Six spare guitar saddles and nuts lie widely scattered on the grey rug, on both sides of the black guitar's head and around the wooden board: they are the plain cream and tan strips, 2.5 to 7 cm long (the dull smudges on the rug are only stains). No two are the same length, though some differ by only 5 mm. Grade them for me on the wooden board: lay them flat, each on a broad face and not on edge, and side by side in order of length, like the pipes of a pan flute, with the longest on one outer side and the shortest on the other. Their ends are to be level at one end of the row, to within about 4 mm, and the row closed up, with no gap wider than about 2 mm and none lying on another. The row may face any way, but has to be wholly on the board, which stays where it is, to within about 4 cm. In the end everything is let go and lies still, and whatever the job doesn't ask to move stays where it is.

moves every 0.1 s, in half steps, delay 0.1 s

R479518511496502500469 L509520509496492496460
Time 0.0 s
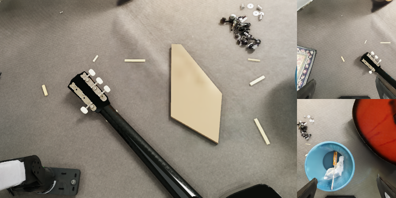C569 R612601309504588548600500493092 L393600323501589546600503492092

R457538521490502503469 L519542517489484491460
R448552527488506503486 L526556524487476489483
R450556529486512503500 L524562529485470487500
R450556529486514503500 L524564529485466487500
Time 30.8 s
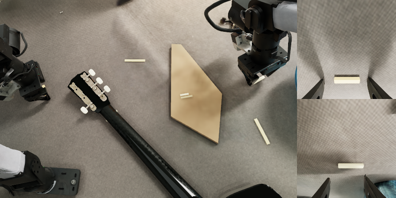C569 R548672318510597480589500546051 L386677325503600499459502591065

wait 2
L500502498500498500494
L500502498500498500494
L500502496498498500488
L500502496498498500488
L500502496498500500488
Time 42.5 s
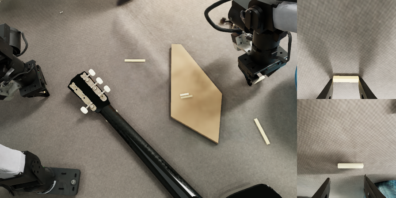C569 R548672318510597480589500546051 L387676325503600501460501592038

L497450514525500478504
L502482500512504465500
L508490496509508459500
L514492493509510455500
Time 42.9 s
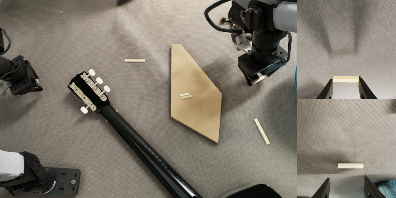C569 R548672318510597480589500546051 L384670327510599512457493590038

L518494493509512453500
L520494495509512451500
L518492497511512453500
L516498507514510465500
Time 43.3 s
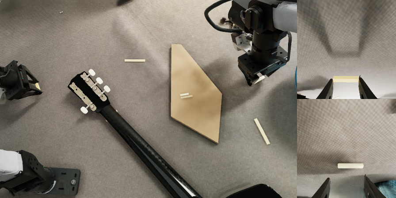C569 R548672318510597480589500546051 L384671324531594512458502591038

L513504515515508479500
L513508513511508487500
L508510507507504492500
L506512504505502492500
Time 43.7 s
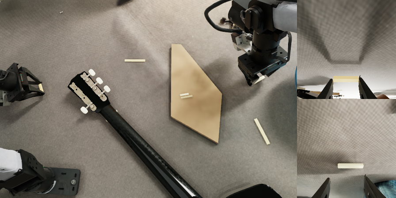C569 R548672318510597480589500546051 L385673325540591514461503592038

L506510504504502494500
L506510502504502494500
L504508502504502494500
L504506502504502494500
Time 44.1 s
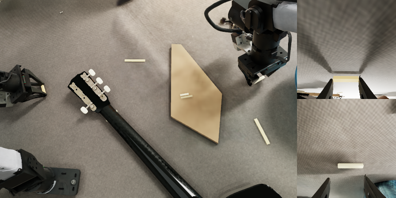C569 R548672318510597480589500546051 L386676325540591514461503592038

L504504504506500494500
L504502504504500494500
L504502500
hold
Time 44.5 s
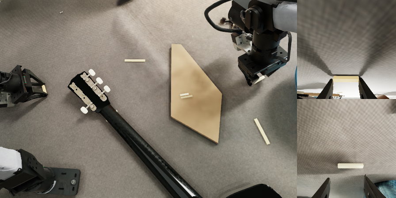C569 R548672318510597480589500546051 L386677325541590515461503592038

hold
hold
hold
hold
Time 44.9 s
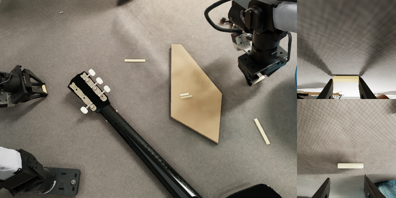C569 R548672318510597480589500546051 L386676325542589515461503592038

hold
hold
hold
L500502498500502500529
